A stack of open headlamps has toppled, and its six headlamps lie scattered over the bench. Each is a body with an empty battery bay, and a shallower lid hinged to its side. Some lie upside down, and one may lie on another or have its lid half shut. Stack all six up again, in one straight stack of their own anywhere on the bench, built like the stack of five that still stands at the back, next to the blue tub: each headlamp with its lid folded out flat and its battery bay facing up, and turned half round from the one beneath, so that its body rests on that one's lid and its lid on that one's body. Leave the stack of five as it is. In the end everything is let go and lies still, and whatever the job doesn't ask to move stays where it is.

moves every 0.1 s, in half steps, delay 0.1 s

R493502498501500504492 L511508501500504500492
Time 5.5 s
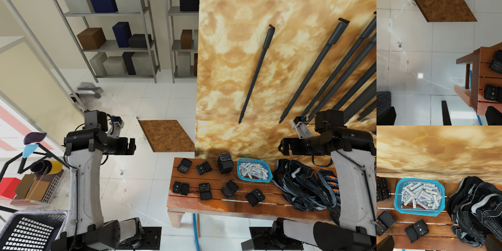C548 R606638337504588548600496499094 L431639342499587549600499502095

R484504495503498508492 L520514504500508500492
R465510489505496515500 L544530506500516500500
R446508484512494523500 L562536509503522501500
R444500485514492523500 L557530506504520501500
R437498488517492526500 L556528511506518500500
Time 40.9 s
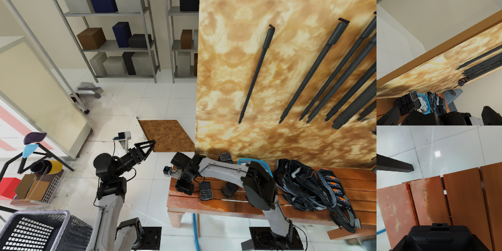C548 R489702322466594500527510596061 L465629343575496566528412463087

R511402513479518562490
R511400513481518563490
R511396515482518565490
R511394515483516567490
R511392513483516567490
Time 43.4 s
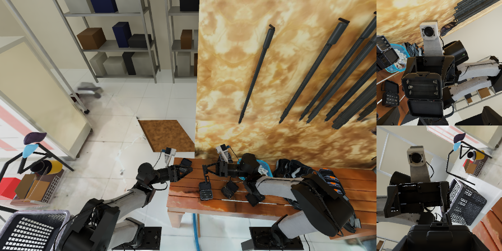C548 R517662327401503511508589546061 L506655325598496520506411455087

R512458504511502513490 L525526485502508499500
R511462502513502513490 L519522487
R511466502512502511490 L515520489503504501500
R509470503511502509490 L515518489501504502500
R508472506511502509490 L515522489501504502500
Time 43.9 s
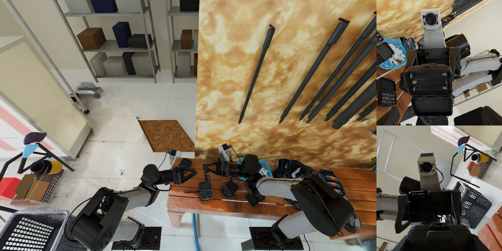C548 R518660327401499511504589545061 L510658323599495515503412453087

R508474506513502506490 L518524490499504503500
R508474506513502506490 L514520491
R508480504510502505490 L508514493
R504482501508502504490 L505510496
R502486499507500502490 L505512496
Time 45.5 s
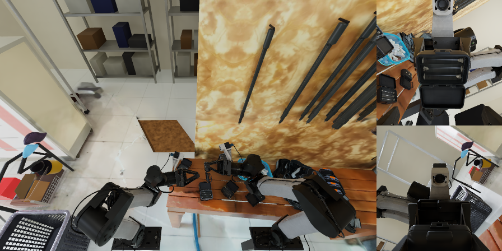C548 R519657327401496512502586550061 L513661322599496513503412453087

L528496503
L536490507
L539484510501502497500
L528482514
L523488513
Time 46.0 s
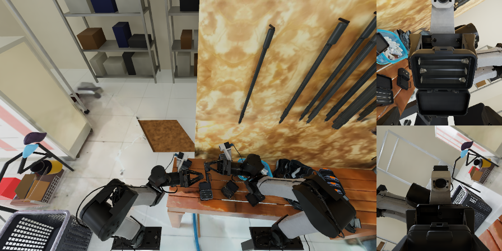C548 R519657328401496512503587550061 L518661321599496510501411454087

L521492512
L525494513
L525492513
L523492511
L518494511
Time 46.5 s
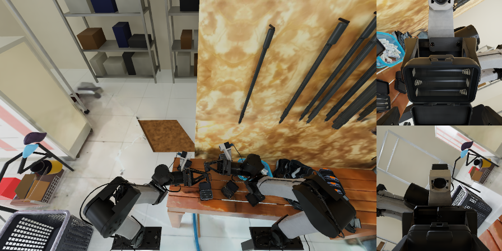C548 R519657328401496512503587550061 L522661322599496510501411453087

L516496509
L514496510
L511494509
L509494508
L507494508
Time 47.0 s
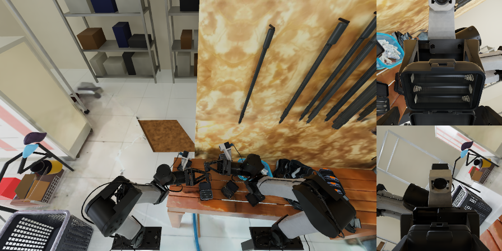C548 R519657328401496512502587550061 L523661322599496511501411454087

L508494506
L506494506
L506496504
L503500503
hold
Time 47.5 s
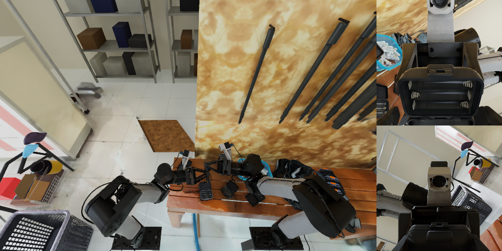C548 R519657328401496512502587550061 L524660323599496511501411453087

hold
hold
hold
hold
L500498500501500497465
L500498500499500498465
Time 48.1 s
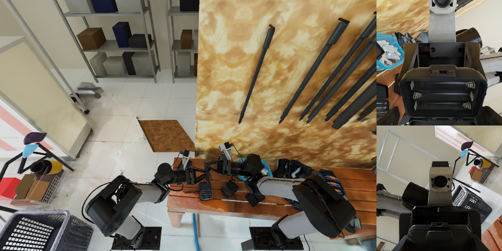C548 R519657328401496512502587550061 L524660323599496511502411454079

L500498500501500497480
L500498500500500500491
L500498500500500500491
L500498500500500500491
R500498500499500503526
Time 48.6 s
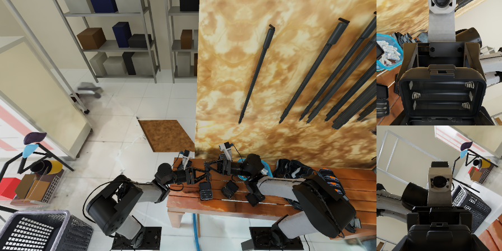C548 R519657328401496512503586550061 L524660323599496511501411454061

R500498500499500503527
R500498500501500502518
hold
R500506500
R500506500 L500496500
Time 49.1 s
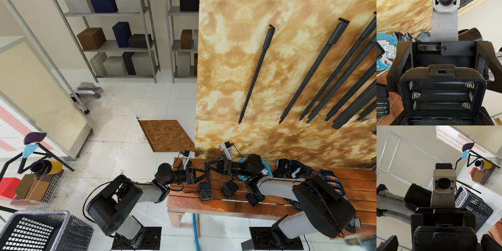C548 R519656328401495512502586550086 L524661323599496511502411454061

R509506501 L493496498
R518506502 L487496498
R528506501 L480500496499498504490
R536504500 L476504491497498509490
R536508494494502496500 L478516491494494521490
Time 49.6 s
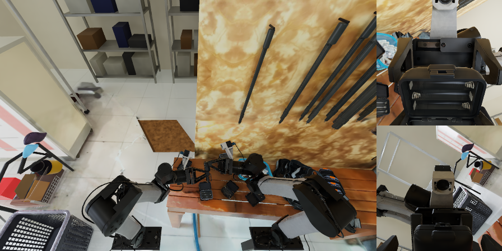C548 R521656329401495513502586551086 L524660323599497511502411454061

R534510488494504494500 L482532489489492531490
R539524483485510488500 L488552489481490544490
R545542485477518482500 L494562494477486550490
R556560485470526474500 L498564494476486554490
R566570488464532470500 L497566492475486557490
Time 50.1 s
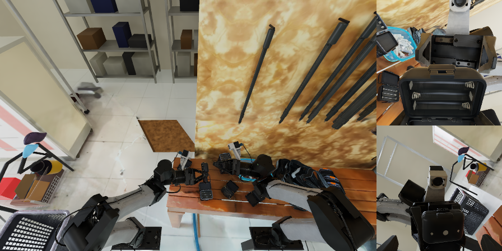C548 R529654327402497518507587549086 L522661322598514516519411459061

R571582491459538467487 L493570492476484559490
R573594490454540465487 L490568491476484559490
R575604490449542462493 L486564490477484558490
R576608487449542462500 L484560491479484558490
R579610484447542463500 L484560491479484558490
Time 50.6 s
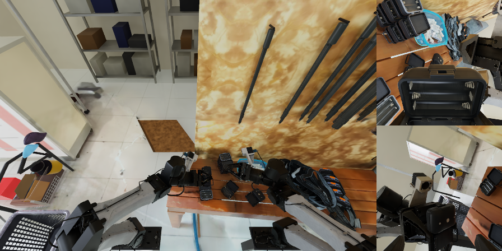C548 R541658325409514539528591532074 L524669321587546520550418472061

R580608481447540463500 L484564491478484560490
R581606479447540463500 L482566489476482561490
R581598477449540462500 L477562489478482560490
R580584475454538463500 L475560489477480558490
R580576475456538464500 L475558487476480559490
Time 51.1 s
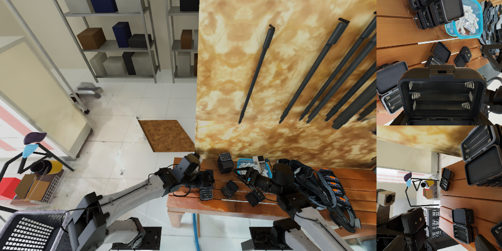C548 R554670324427541554549587499074 L525677319566573519575436484061

R583576472456538464500 L475556487475478557490
R583574470459538465500 L472554486476478559490
R585570469459538465500 L470554485477478558490
R584568467459538465500 L467552484477478558490
R584564467461538465500 L466552482476478561490
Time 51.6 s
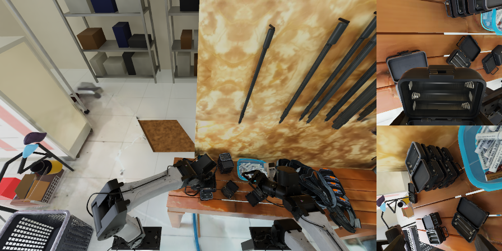C548 R568680323451564559559575469074 L526684318539591515592461496061

R584562467459538465500 L464550481476478561490
R581560466460536469500 L462544481479480556490
R574554469463534472500 L457538479481482549490
R564546470468528475500 L456530481485486543490
R542532475477520482500 L459522484488488534490
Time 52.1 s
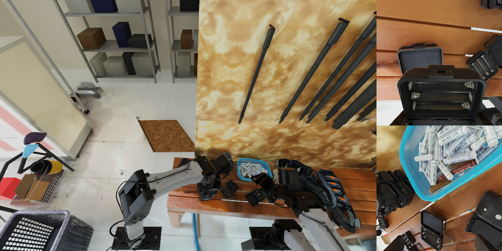C548 R580689320475581554560556443074 L526691317514599507599486507061

R538526476480518486500 L463520485490490527490
R535522478481516487500 L464516487491492522490
R533522478481516487500 L468516487493492522490
R529522480481514487500 L473516488494494519490
R527520480484512489500 L473516490494494519490
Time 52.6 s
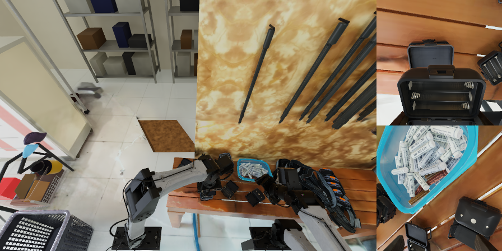C548 R586692320486586549558547434074 L525692316506600505599494509061

R523516480484510491500 L473516490493494517490
R523516480485510492500 L474514492495494516490
R525516479484510491500 L473514490494494515490
R523516480485510492500 L476512491496496514490
R516512480487508494500 L483508493497498509490
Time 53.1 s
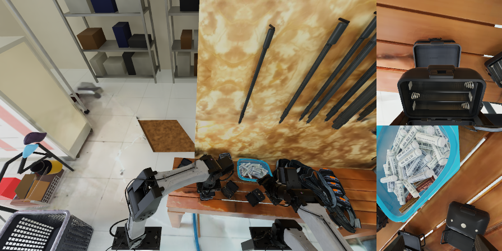C548 R589694319491588546556542429074 L523693315501600503599499511061

R511510482490506495500 L491506497497498505490
R509508482490504495500 L495502497
R507508483490502495500
R507508483491502497500
R506508485491502497500
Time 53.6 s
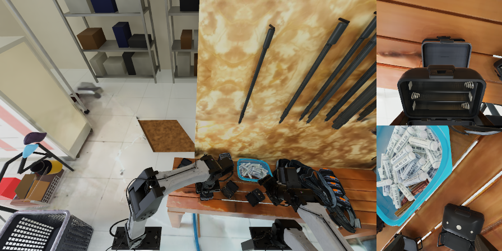C548 R590694319494589545555540427074 L521694315498600502599502512061

R504506488493502498500
R502504493
hold
hold
hold
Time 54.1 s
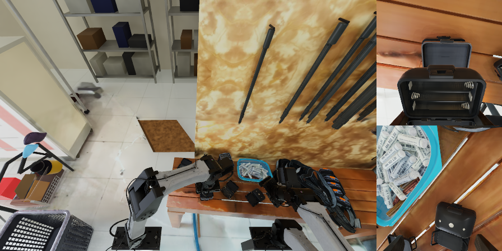C548 R591695317495591541555537425074 L521694315498600502599502512061

hold
L502508506
L504514513498502501490
L506524517
L508532518
L511530520499504498490
L508524518
L506524513
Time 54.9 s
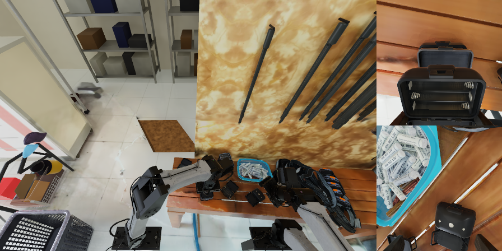C548 R591696317495591541555537425074 L522698316496600502599503512061

L503524509
L500528506
L500526506
L500522506
L503518508
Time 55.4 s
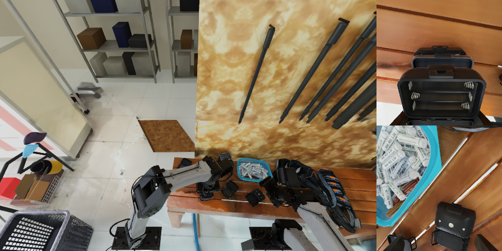C548 R591696317495591541555537425074 L522701317497600502599503511061

L500514506
L499512504
L497512505
L499510504
L497510505
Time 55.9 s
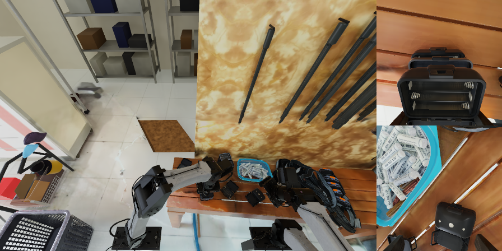C548 R591695317495591541555537425074 L523702317497600502599502511061

L499508503
L498506501
hold
hold
hold
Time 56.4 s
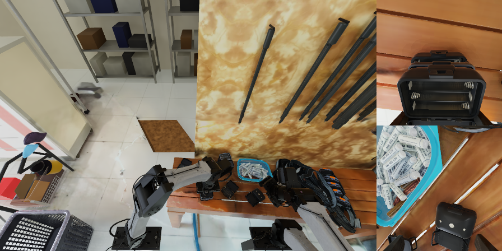C548 R591695317495591541555537425074 L522703318497600502599503510061

hold
L500500500500500500526
L500500500500500500526
L500500500500500500519
hold
